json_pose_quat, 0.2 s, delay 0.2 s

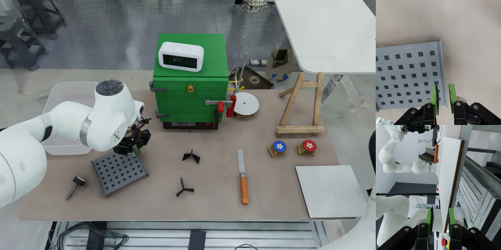R 281 -648 23, -14 98 -13, 13 -11 -99, 28. L 407 200 83, 0 0 -100, 50 -86 0, 21. Camera 1 -1 867, 56 1 -83, 1 -100 -1
{"right": {"position": [0.281, -0.648, 0.023], "rotation": [0.661, -0.744, -0.095, 0.008], "gripper": 0.028}, "left": {"position": [0.407, 0.200, 0.083], "rotation": [0.002, -0.965, -0.261, -0.002], "gripper": 0.021}}

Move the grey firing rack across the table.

{"right": {"position": [0.290, -0.647, 0.011], "rotation": [0.689, -0.723, -0.044, 0.007]}, "left": {"position": [0.407, 0.201, 0.083], "rotation": [0.002, -0.965, -0.262, -0.002], "gripper": 0.022}}
